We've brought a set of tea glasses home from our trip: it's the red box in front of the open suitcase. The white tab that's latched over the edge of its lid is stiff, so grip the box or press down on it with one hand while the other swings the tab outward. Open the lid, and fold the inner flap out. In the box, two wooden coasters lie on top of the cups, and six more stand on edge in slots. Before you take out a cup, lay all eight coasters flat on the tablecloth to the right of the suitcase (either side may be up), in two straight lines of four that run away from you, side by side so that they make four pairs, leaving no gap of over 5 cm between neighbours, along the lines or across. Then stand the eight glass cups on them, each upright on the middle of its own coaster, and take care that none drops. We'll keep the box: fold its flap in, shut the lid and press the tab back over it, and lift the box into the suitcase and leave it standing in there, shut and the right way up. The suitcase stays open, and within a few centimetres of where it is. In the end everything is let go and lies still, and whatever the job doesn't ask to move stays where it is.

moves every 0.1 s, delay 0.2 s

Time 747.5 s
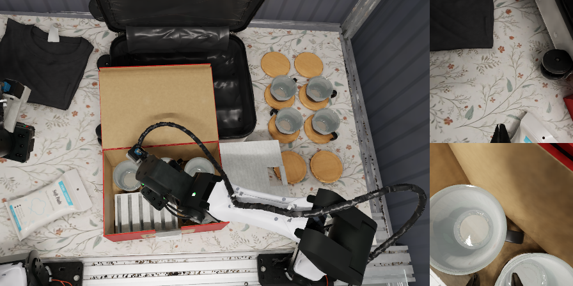C568 R484706303456581538565499576027 L422679319513583554597500478000

R502503498
hold
hold
hold
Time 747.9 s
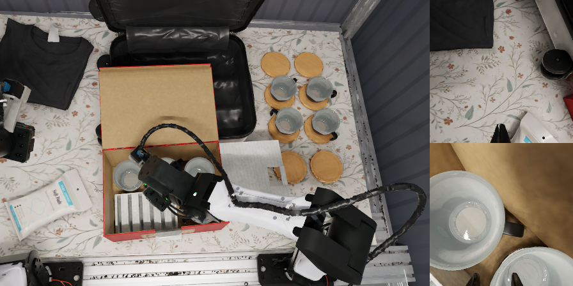C568 R485709302457583536565500576027 L422679319513583554597500478000

R501500500500500500473
R501500500500500500473
R500500500500500500490
R500500500500500500493
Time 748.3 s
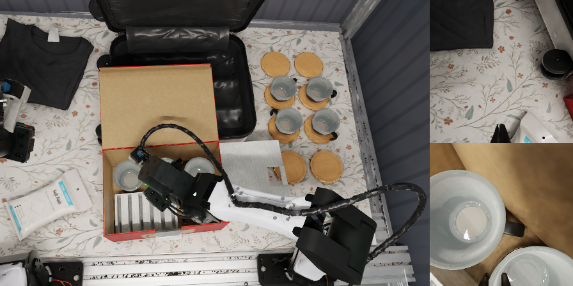C568 R485709302457583536564500577009 L422679319513583554597500478000

R500500500500500500493
R500500500500500500493
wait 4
R501486499
R501471498
R501457496
R498444497
